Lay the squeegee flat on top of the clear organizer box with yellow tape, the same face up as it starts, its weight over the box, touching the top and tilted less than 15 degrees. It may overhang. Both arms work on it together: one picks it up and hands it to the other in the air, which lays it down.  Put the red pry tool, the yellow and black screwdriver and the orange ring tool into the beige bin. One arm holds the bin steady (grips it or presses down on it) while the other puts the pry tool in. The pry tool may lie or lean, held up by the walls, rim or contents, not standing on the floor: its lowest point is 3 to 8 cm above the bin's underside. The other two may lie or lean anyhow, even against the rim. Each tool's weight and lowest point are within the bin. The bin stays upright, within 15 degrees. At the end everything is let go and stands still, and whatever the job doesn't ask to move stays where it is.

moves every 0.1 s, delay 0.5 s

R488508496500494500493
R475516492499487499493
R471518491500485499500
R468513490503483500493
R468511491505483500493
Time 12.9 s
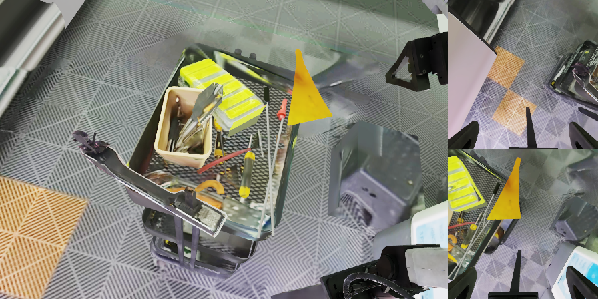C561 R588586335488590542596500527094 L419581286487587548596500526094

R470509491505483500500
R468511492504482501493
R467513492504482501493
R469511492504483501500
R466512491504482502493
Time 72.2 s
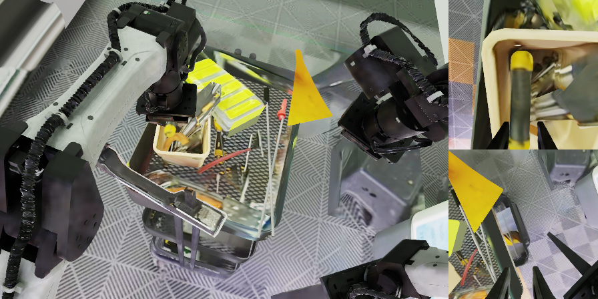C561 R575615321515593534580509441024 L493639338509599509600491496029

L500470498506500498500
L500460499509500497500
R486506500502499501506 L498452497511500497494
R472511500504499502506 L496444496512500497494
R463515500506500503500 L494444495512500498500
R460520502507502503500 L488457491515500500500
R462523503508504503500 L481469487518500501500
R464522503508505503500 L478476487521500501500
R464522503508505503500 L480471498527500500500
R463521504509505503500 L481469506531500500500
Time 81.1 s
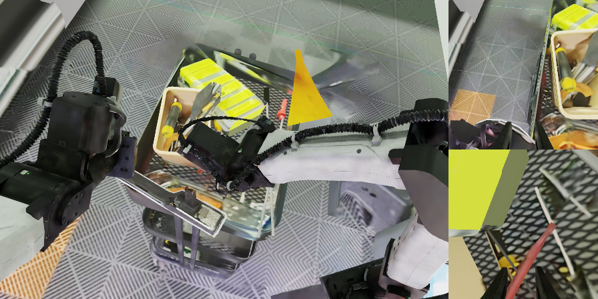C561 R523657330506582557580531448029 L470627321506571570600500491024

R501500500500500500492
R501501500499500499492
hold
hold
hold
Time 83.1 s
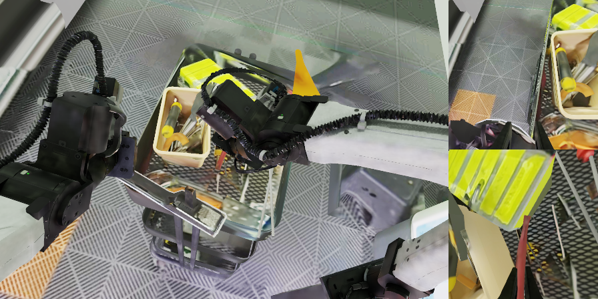C561 R523636331492585552587531463008 L470627321506571570600500491024

R488476501494475504492
R485484500493471504492
R481487499493469505492
R477488500493468505492
R476492500493468505492
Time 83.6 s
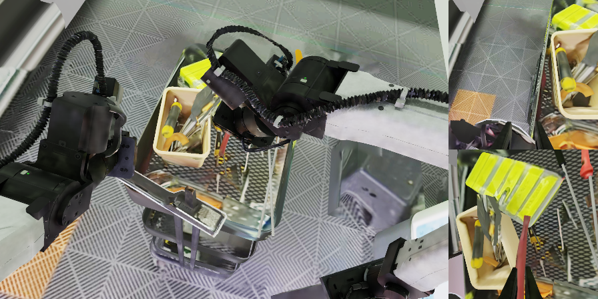C561 R521622332488587548590530470008 L470627321506571570600500491024

R476492499492467505492
R478491499493467506492
R478489498493467506492
R478490497493467507492
R478490497492467507492
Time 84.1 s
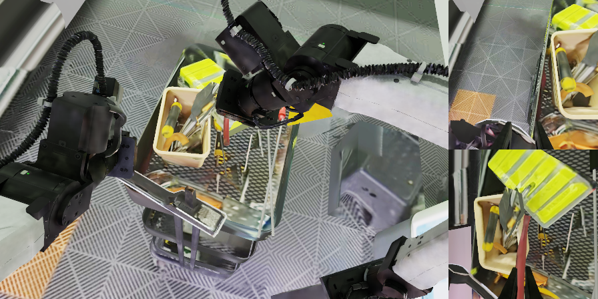C561 R517619334474590535595530493008 L470627321506571570600500491024

R480490496492467507492
R481490495492468506492
R482490494491468506492
R483490492491468507492 L506489502
R485491492491468508492 L512478504
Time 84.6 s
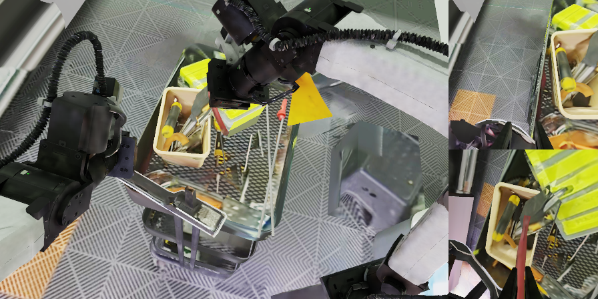C561 R509619337462591515591533525008 L470627321506571570600500491024

R490497489493472508492 L525481510498499499500
R493500488494477508492 L534490513497499498500
R496502487495482508492 L535507512494499499500
R494498491496486508492 L525521507491498500500
R494502494496490507492 L515524503492497501500
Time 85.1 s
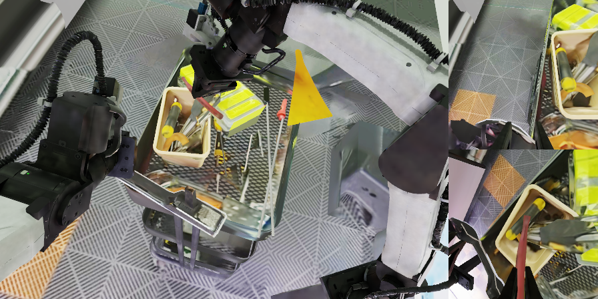C561 R502618341458591495577539551008 L470626321506571571600500491024

R495506495496493506492 L510519503495497501500
R496508495495495505492 L508518503496498501500
R496509495495496504492 L508517504497499501500
R496509496495497504492 L508515505
R496510496495497504492 L508514505
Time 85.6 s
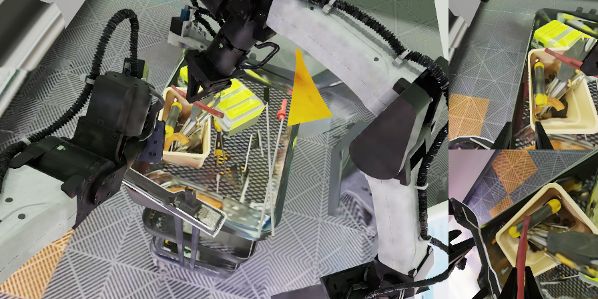C561 R500621339458589484565542563008 L482623326508570570600498491024

R495510497496497504492 L508515504
R494510498496497505492 L508516504
R494509498496497505492 L508517503
R494506498497497505492 L506517502497499500500
R494503498497497505492 L505516500497499501500
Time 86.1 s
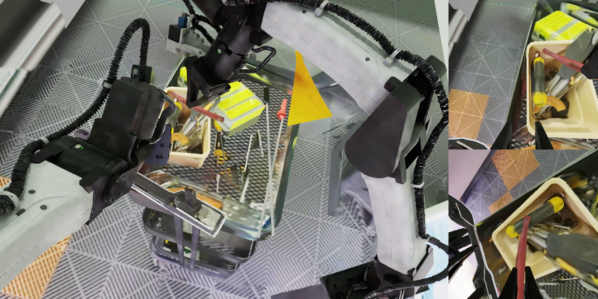C561 R501625338460590481565543563008 L483626326507572569600498492024

R494501498497497506492 L504514500497500501500
R494500498497498506492 L504514500497500501500
R494500498497498506492 L503514500497500501500
R494500498497498506492 L503514500497500501500
R495499498497498505492 L503514499497500501500
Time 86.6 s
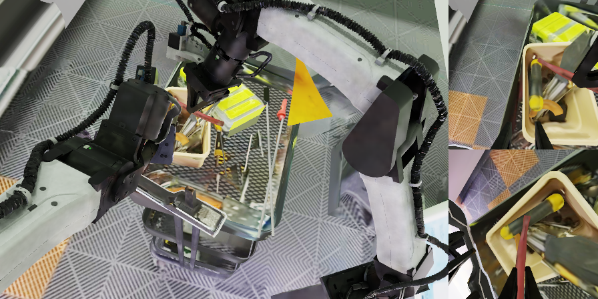C561 R501628338461590479565543563008 L484628327507571570600497492024

R495499497497498505492 L503514499497500501500
R495499497497498505492 L503515499497500501500
R495499497497498505492 L503514499497500501500
R495499497497498505492 L503514499496500501500
R495499497497498505492 L503514499496500501500
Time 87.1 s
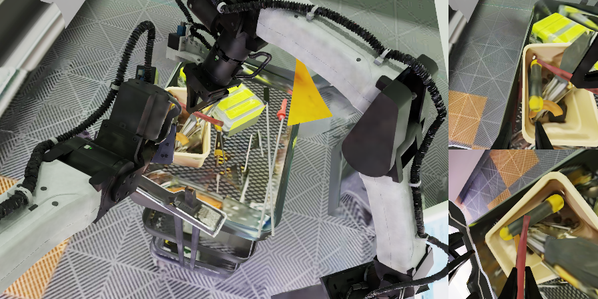C561 R501628338461590480565542563008 L484627327507571570600497493024

R495499498497498505492 L503514499497500501500
R496500499498498504492 L503514499496500501500
R498501500499499503492 L503514499496500501500
L503514499496500501500
L503514499497500501500
R499497500 L503514499497500501500
R499497500 L503512499497500501500
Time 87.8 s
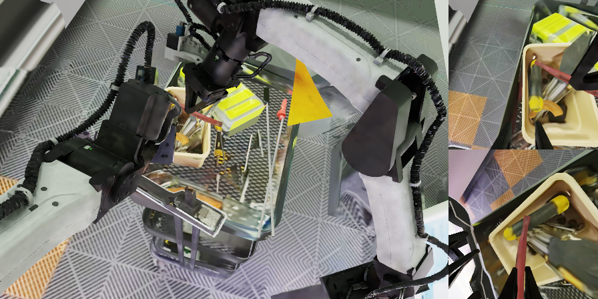C561 R500628338459588477563545563008 L484627327507571570600497493024

R500497500 L503509499
R500496500 L503509499
R500495500 L503509499
R500496500 L503509499
R500496500 L503509499
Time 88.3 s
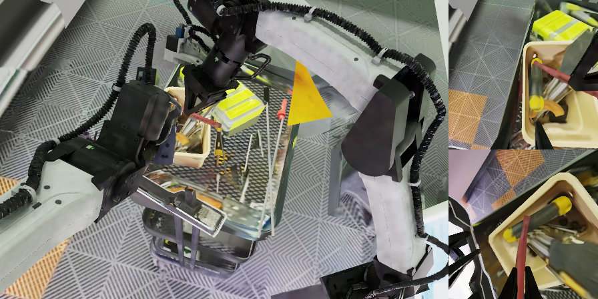C561 R500629338458588476562547563008 L484629327507571570600497493024

R500496500 L502507499
R500495500 L501504500
R500495500
R500496500
R500495500
R500495500 L500503500
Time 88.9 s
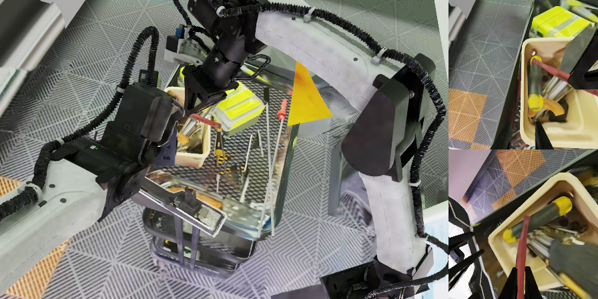C561 R500629338458588476562547563008 L485630327507573568600497493024

R500495500 L500506500499500501500
R500496500 L501507501
R500495500 L501508501498500501500
R500496500 L501508501
R500495500 L501506501499500501500
R500496500 L501505501
R500496500 L501506501499500501500
R500496500 L500505501
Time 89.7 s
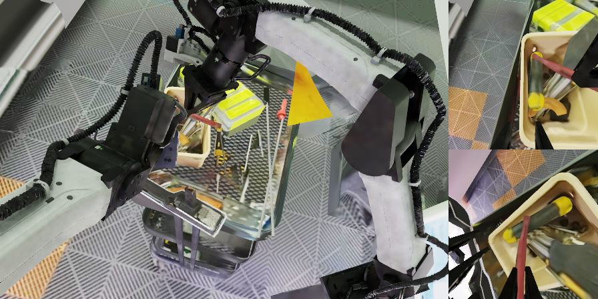C561 R500629338458587476562547563008 L485633327506574567600498493024

R500496500 L500506501499500501500
R500496500 L500506501499500500500
R500496500 L500506501499500500500
R500496500 L500505501499500500500
R500496500 L500504501
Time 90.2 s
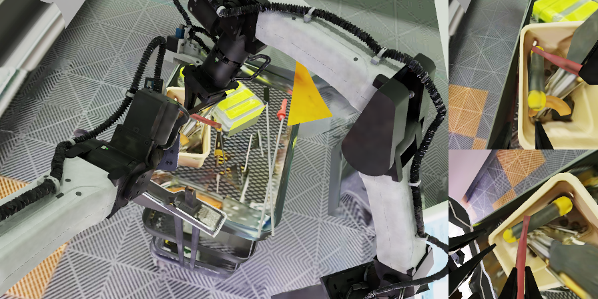C561 R500629338458587476562547563008 L486636327505576565600500493024

R500496500 L500503501499500500500
R500496500 L500503500
R500496500 L500503500
R500496500 L499503499
R500496500 L499503500
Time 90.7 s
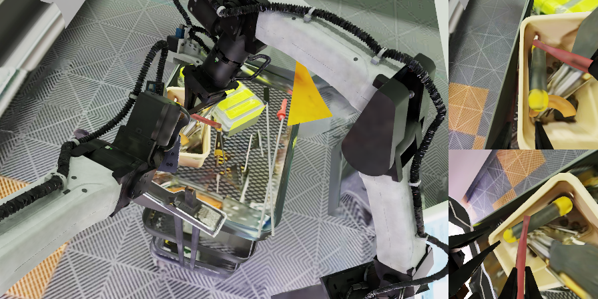C561 R500629338458587476562547563008 L486638327504577564600500493024

R500496500 L499503499
R500496500 L499503499
R500496500 L499503499
R500496500 L499503499
R500496500 L499503499
R500496500 L499502499
R500496500 L499502499
R500496500 L499502499
R500496500 L500502499
R500497500 L500502499
R500497500 L499502499
R500497500 L499502499
R500497500 L499502499
R500497500 L499502499
R500497500 L500502499
R500497500 L500502499
R500497500 L500502499
R500497500 L500502499
L500502498
L500502498
L500501498
L499502498499501501491
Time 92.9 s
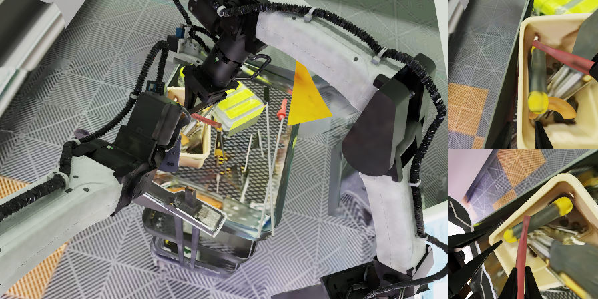C561 R500629338457587476562547563008 L486639327505577564600500493024

L499502498499501501491
L499501498499501501495
L500501498
L500501498
L500501498
L499501498498500500493
L499501498498500500493
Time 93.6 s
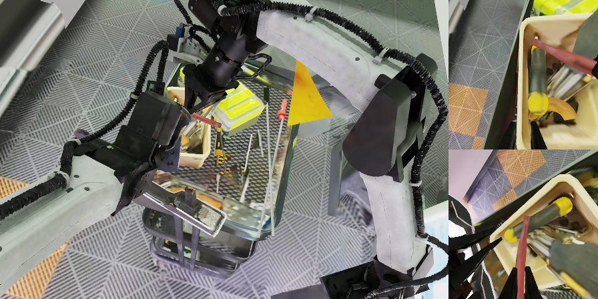C561 R500629338457587476561547563008 L486639327505576564600500493016

L499501498
L500501497
L500501497
L501501497
L500501497499501501492
L500501497499501501492
L499501497
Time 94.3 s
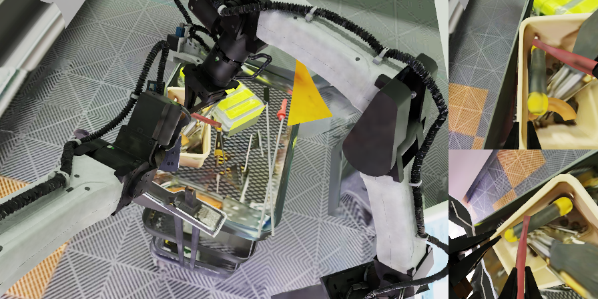C561 R500629338457587476561547563008 L486639327505577564600500493008

L499501498
L499501498
L499501498
L499501498
L499501498
L499501498
L499501498
L499501498
L499501498
L499501498
L499501498
L500501498
L500501498
L499501498
L499501498
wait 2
L499501498
L499501498
hold
R501501501
R502501502501500501492 L499501499
R502502502 L499502499
R503504502 L499503499
R503509501501500500492 L500502499
R503514500 L500503498
R502517500 L499503498
R501518500498499499492 L499503499
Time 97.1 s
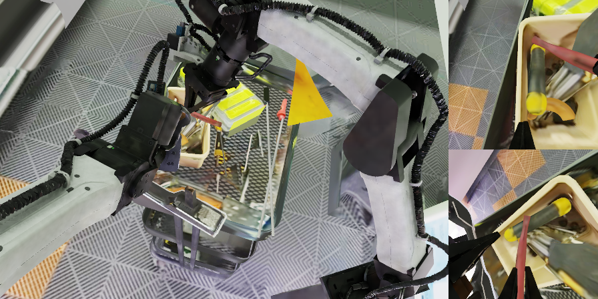C561 R500627338456587478561547564008 L486639327505577564600500493000

R502519500498499498492 L499503499
R502521499497500497492 L499503498
R502521499497500497492 L499503498
R501521498497500497492 L499503498
R502521498496500497492 L499503498
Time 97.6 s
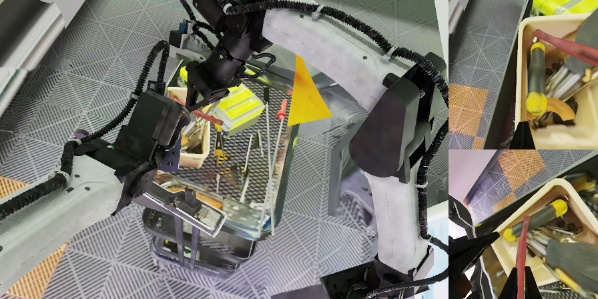C561 R500628339455587479561547564008 L486639327505577564600500493000

R502521498496500497492 L499503498
R502521498496500497492 L499503498
R502521498496500497492 L499503498
R502521497496500497492 L499503498
R502521497496500496492 L499503498
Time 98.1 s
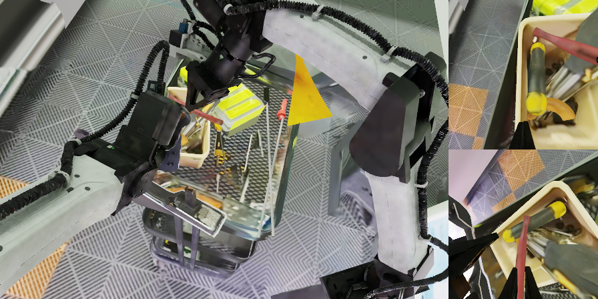C561 R500628339455587479560547565008 L486639327505577564600500492000

R501519498497500497492 L499503498
R501518499497500497492 L499503498
R501518499497500497492 L499503498
R501517498497500497492 L499503498
R501517499497500497492 L499503498
R501518499497500497492 L499503499
R501518498497500497492 L499503499
R501518498497500497492 L500503498
R501518498497500497492 L500503498
R501518498497500497492 L500503498
R501517498497500497492 L499503499
R501516499498500497492 L499502499
R500514499498500498492 L499502499
R500513500498500498492 L499503499
R500512499498500498492 L500502499
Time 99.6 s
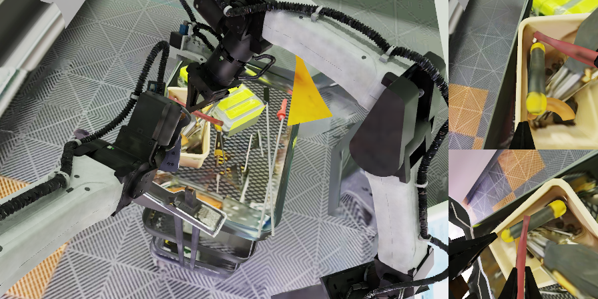C561 R501629339455587478560547564008 L486639327505576564600500492000

R500511500 L500502499
R500511500 L500502499
R500512500 L500502499
R500513500 L500502499
R500514500 L499502499
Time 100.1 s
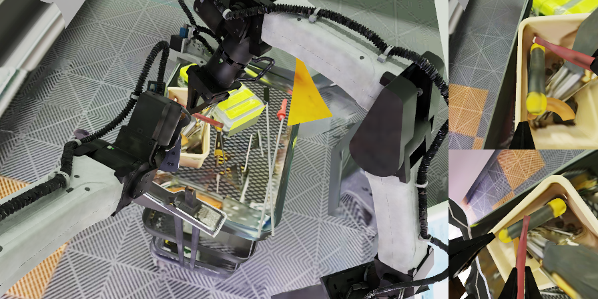C561 R501630339456587478561547564008 L486639327505576564600500492000

R500517499 L499502499
R500520499 L499502499
R500518499 L500502499
R500516500 L500502499
R499516500 L500502499
R500517500 L499502499
R500517500 L499502499
R499517500 L499502499
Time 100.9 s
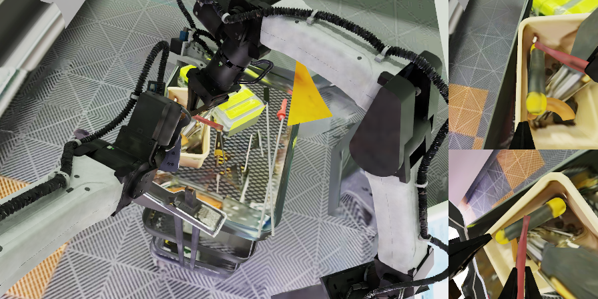C561 R501632339456587477561547564008 L486639327505576564600500492000

R500518500 L500502499
R500500500500500500492 L500502499
R500500500500500500492 L500502499
L500502499
L499502499
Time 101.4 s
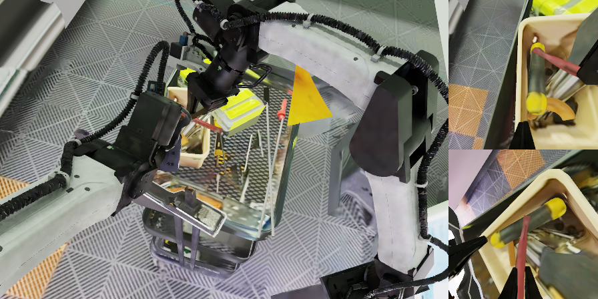C561 R500634339455586477560548564008 L486639327505576564600500492000

R502503500 L499502499
R503505501 L499502499
R503507501 L500502499
R504509502500501499492 L500502499
R500500500500500500492 L500502499
R500500500500500500492 L499502499
L500502499
L500502499
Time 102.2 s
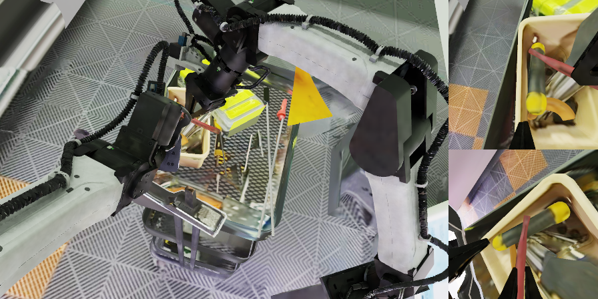C561 R499635338453585476559550564008 L486639327505576564600500492000

R502498500 L500502499
R504496499 L499502499
R506497498 L499502499
R508497498500501499492 L499502499
R508500497 L500502499
R507501498 L500502499
R507503499 L500502499
R507506499 L499502499
R508508498500501497492 L499502499
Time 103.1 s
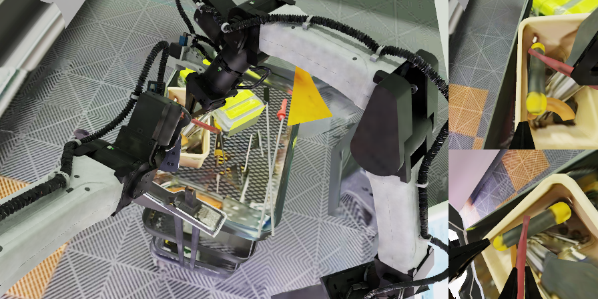C561 R499635338452584476558551563008 L486639327505576564600500492000

R508510498499501497492 L499502499
R508512499499501496492 L500502499
R500500500500500500492 L500502499
R500500500 L500502499
L499502499
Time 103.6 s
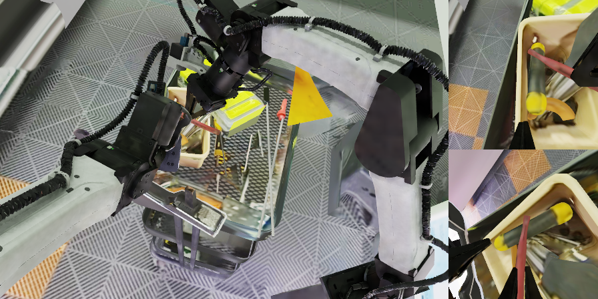C561 R499635338450583476557553563008 L486639327505576564600500492000

L499502499
R501501500500503499492 L499502499
R502502499500506497492 L500502499
R502502498501508497492 L500502499
R503502497501509497492 L500502499
R503501497501509496492 L500502499
R503501497501509496492 L499502499
R503503497501507496492 L499502499
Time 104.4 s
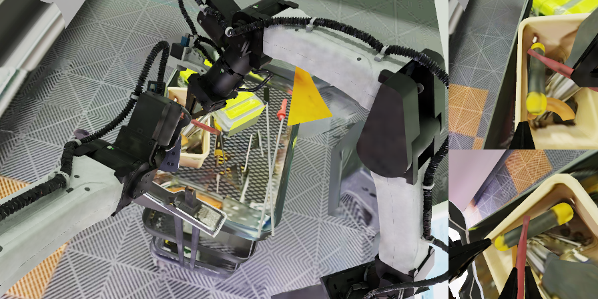C561 R499635338449582476557553563008 L486639327505576564600500492000

R502503499502506497492 L499502499
R501503502503505497492 L500502499
R502504502503504497492 L500502499
R502505503502504497492 L500502499
R503508503502503497492 L499502499
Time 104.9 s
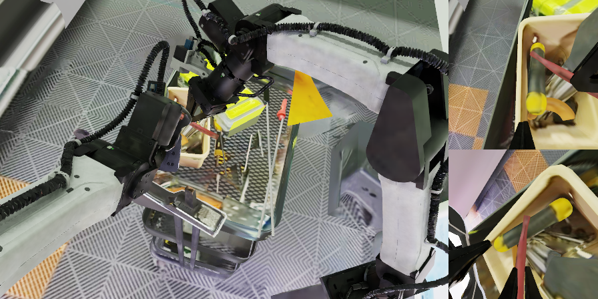C561 R499636337448582479561554558008 L486639327505576564600500492000

R504511503502503497492 L499502499
R504512502502503496492 L499502499
R504509503502503497492 L500502499
R500500500500500500492 L500502499
L499502499
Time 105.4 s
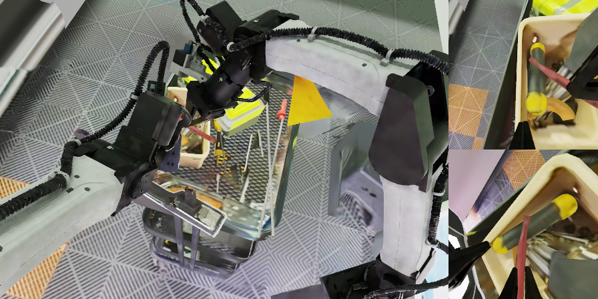C561 R499637336447583479562554557008 L486639327505576564600500492000

L499502499
L499502499
R502498497499500499492 L500502499
R504495494498500498492 L500502499
R503493492499503499492 L500502499
R501491492500505499492 L499502499
R503492487499510499492 L499502499
R504493486498515498492 L499502499
R503493484499517497492 L499502499
R501494485499519497492 L499502499
R499496489500517498492 L500502499
